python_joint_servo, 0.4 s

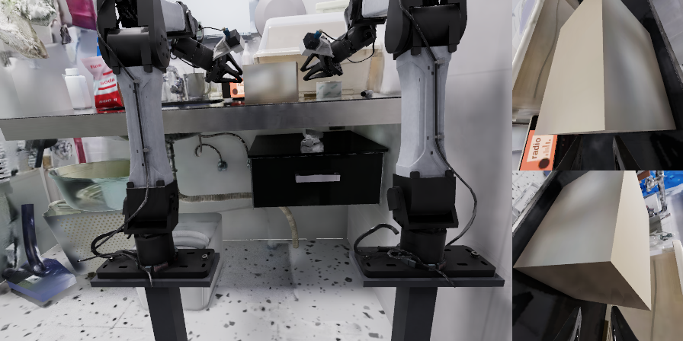R joints 1 99 109 -54 -50 -105, 422 -89 817, 44 77 -45, 53 18 83, 29. L joints 2 97 108 -55 51 93, 417 110 821, 47 -76 -44, -67 2 -75, 30. Camera -406 6 760, 96 8 -27, 7 -100 -6
right.servo_j([0.023, 1.732, 1.910, -0.951, -0.864, -1.841])
right.gripper.move(0.029)
left.servo_j([0.032, 1.699, 1.877, -0.954, 0.895, 1.631])
left.gripper.move(0.030)

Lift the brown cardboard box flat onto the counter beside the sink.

right.servo_j([-0.010, 1.747, 1.934, -1.006, -0.863, -1.865])
right.gripper.move(0.030)
left.servo_j([0.062, 1.722, 1.908, -1.036, 0.893, 1.668])
